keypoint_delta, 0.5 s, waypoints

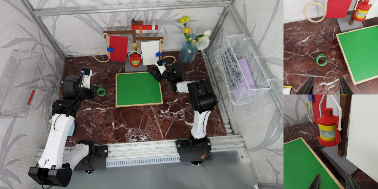R 59 854 619, -81 20 55, 57 4 82, 40. L -266 715 416, 15 64 75, 98 0 -20, 39. Camera 987, -1 89 45, 100 1 0

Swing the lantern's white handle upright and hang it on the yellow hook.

R520478485499493499491488493 L500500500504500499496500501
